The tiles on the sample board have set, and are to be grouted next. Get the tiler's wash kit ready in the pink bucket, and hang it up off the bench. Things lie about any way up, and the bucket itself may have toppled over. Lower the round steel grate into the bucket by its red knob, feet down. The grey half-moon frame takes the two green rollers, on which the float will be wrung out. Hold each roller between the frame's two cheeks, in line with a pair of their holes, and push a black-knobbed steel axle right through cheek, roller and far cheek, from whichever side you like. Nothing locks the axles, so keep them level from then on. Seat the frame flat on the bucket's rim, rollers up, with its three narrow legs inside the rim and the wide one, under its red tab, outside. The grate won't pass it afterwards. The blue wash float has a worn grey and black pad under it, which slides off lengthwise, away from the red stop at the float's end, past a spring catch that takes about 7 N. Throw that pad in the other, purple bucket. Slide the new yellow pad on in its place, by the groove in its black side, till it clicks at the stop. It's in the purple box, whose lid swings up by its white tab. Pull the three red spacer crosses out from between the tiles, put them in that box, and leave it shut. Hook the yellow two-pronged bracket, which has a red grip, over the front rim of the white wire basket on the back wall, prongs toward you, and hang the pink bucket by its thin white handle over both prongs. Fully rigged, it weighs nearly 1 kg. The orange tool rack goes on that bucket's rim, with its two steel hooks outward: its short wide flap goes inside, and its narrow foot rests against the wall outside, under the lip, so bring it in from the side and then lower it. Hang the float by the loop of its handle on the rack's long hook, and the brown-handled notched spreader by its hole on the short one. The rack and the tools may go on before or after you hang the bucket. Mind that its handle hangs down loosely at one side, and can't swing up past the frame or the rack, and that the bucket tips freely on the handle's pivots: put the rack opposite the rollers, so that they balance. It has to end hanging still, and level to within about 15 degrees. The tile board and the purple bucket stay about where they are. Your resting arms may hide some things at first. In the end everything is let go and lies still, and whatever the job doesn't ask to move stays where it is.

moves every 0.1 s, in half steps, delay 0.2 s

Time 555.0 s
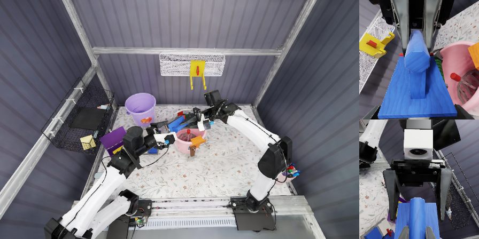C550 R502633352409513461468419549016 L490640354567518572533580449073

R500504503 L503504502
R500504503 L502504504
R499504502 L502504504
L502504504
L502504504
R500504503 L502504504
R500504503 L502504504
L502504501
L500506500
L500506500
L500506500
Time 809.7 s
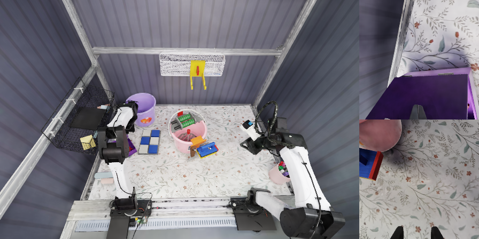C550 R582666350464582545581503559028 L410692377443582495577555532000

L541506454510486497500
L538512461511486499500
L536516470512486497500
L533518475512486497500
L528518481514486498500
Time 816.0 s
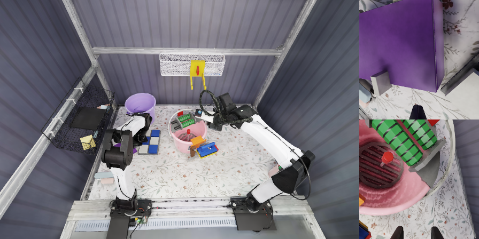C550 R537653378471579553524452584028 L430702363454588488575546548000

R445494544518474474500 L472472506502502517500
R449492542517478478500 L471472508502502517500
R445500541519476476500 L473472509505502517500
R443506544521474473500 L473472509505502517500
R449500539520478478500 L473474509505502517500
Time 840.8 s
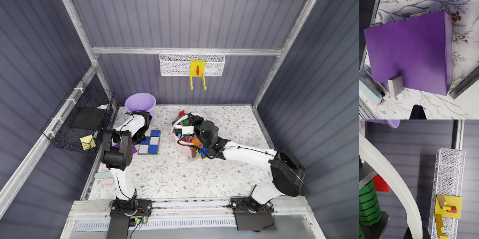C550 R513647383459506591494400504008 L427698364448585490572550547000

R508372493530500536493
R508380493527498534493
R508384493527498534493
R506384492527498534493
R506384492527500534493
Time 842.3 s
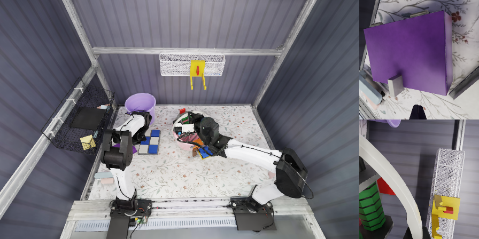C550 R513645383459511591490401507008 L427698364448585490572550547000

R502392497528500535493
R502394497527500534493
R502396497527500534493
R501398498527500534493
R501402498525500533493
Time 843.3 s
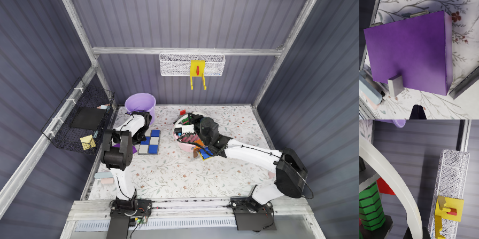C550 R513647383459514590487401509008 L427698364448585490572550547000

R496422502522500527493
R496424502522500527493
R496422502523500529493
R495420503523500529493
R495418503522500530493
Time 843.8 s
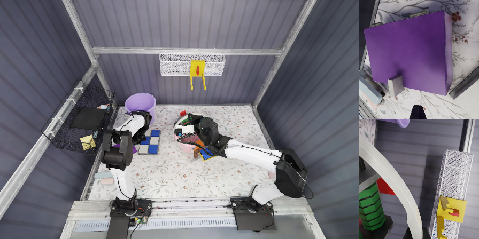C550 R513648383459516590486402511008 L427698364448585490572550547000

R495418503522500530493
R495418503524500531493
R495418503525500530493
R495416503525500530493
R495416503525500530493
R495416503524500531493
R495416503524500531493
R495416503524500531493
R495416503525500530493
R495418503525500530493
R500500500500500500493
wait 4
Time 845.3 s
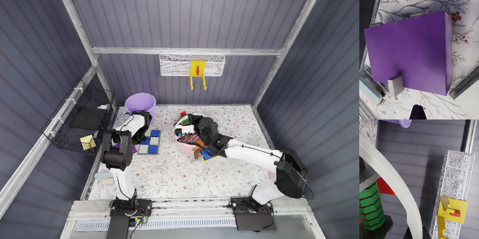C550 R513648383459517590485402512008 L427698364448585490572550547000

hold
R500500500502500501493
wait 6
R500498500
R500496500
R499490502502500504493
R499484502505500507493
R499478502508500509493
R497470500509500512493
R496464502512500514493
R496456502512500517493
R496450502515500520493
R496442502518500522493
R495436503519500525493
R495430503520500526493
R495426503522500527493
R495424503522500530493
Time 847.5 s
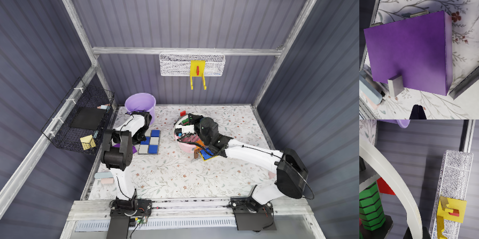C550 R513647383459515590486402511008 L427698364448585490572550547000

R496424502522498530493
R496426502521498529493
R496432502520498526493
R497436500519498525493
R497446500517500521493
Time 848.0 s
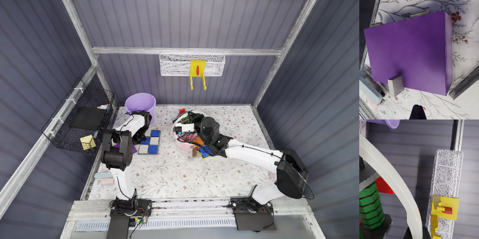C550 R513643383458509590491401506008 L427698364448585490572550547000

R499454502514500518493
R499460502512500514493
R499460502510500516493
R499460502512500517493
R499460502512500517493
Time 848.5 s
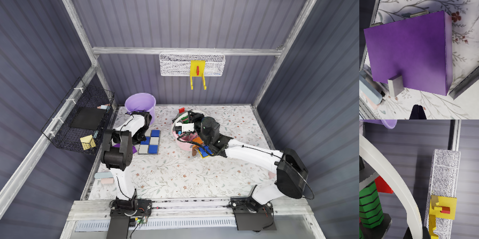C550 R513643383458509590491401505008 L427698364448585490572550547000

R500460503512500517493
R499460502512500517493
R499458502512500517493
R499458502512500517493
R498458503512500517493
R498458503512500517493
R499458502512500517493
R498458503512500517493
R498458503512500517493
R498458503512500517493
R500500500500500500493
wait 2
R500494500
R499486502503500505493
R499488502
R500494500502500501493
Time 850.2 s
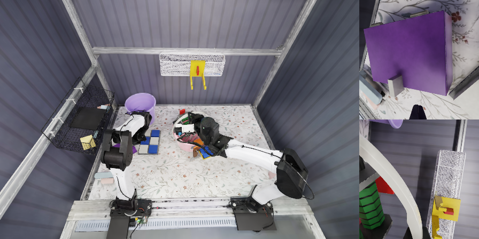C550 R513645383458511590489401507008 L427698364448585490572550547000

R500498500
hold
R500494500
R500492500
R499490502
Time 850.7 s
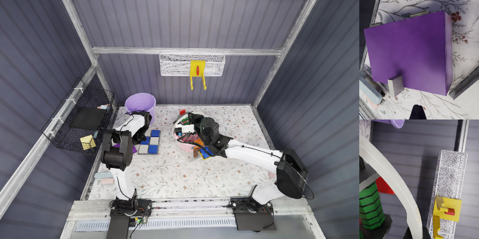C550 R513646383458512590487401508008 L427698364448585490572550547000

R499490502
R499490502
R499490502
R499490502
R499490502
R499490502
R497490500
R497490500
R498490499
R499490502
R499490502
R499488502
R499484502503500505493
R497478500504500508493
R497474500507500511493
R497468500507500513493
R499462502510500516493
R498456503512500517493
R498452503512500520493
R497452500512500520493
R497452500512500520493
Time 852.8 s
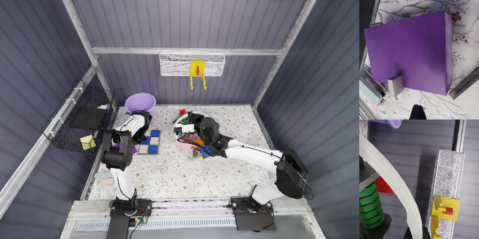C550 R513644383458510590490401506008 L427698364448585490572550547000

R497452500511500519493
R499452502511500519493
R499456502511500519493
R499456502509500517493
R499464502509500515493
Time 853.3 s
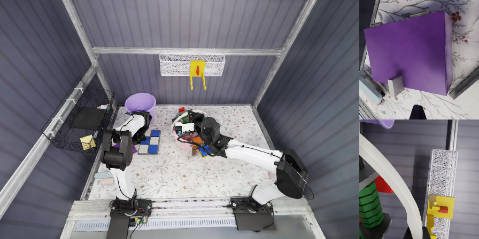C550 R513642383458506590493400503008 L427698364448585490572550547000

R499472502506500512493
R499474502506500512493
R499474502506500512493
R499474502506500512493
R499474502506500512493
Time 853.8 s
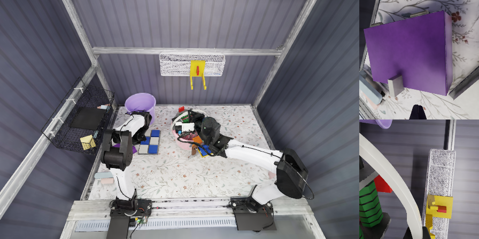C550 R513641383458505591494400503008 L427698364448585490572550547000

R499474502506500512493
R499474502506500512493
R499474502507500511493
R497474500507500511493
R497474500505500509493
R499474502505500509493
R500474503507500508493
R499474502507500508493
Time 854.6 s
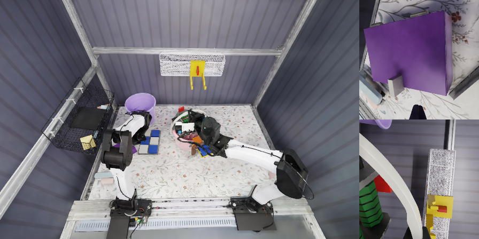C550 R513641383458505591495400503008 L427698364448585490572550547000

R497474500507500508493
R497474500507500508493
R499474502507500508493
R503464502509502512493
R507454501510504513493
R517446501510510513493
R529438502510516513493
R538434507510522513493
R541430506509526512493
R542426505509526512493
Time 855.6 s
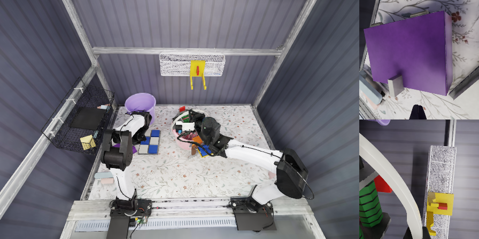C550 R514641384461505592495400503008 L427698364448585490572550547000

R542424505509524512493
R540428501510522510493
R538432500508520509493
R537434498507520508493
R537434498507520508493
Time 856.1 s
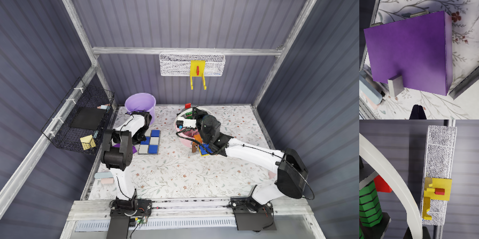C550 R519638386474504596496400503008 L427698364448585490572550547000

R537432498507520508493
R538436497507518508493
R535440497507518508493
R535444497505516507493
R537444498506518505493
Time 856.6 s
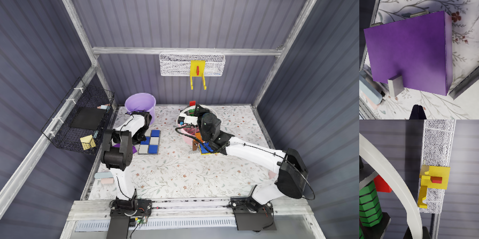C550 R524635388485504599496400503008 L427698364448585490572550547000

R536446500505516504493
R530448503505514504493
R527452508505512504493
R522454517505510504493
R519460528505510504493
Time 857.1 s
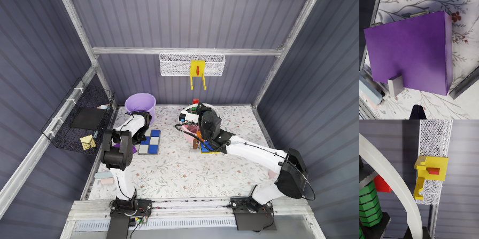C550 R527631388491503600496400503008 L427698364448585490572550547000

R516466535505508504493
R508476539503506502493
R501488531
R499488527
R497482523
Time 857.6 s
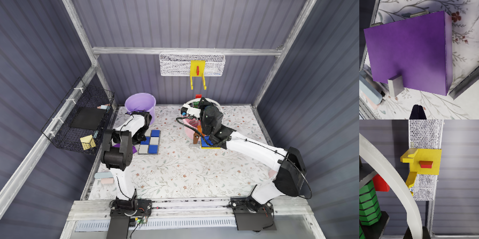C550 R530628394497501600499400501008 L427698364448585490572550547000

R497478523
R497476523
R497478523
R497482520
R496484518
